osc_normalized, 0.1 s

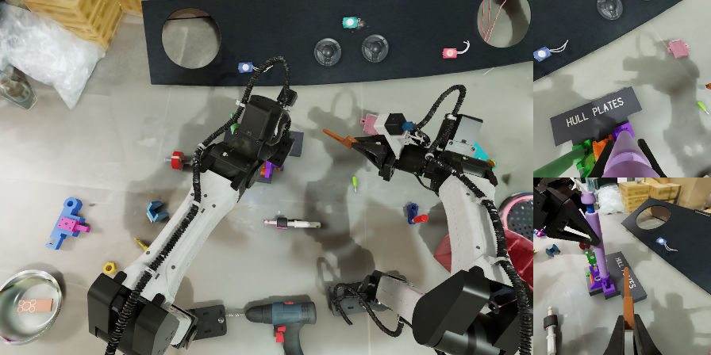R 328 -223 225, 57 74 -34, 79 -62 -2, 8. L 383 -57 214, 54 -44 -72, -64 -77 0, 22. Camera 87 17 829, 30 -5 -95, -15 -99 0

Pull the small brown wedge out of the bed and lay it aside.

[-0.010, 0.007, 0.003, -0.007, 0.009, -0.003, 1.00, 0.003, 0.002, 0.000, 0.000, 0.000, 0.000, 1.00]
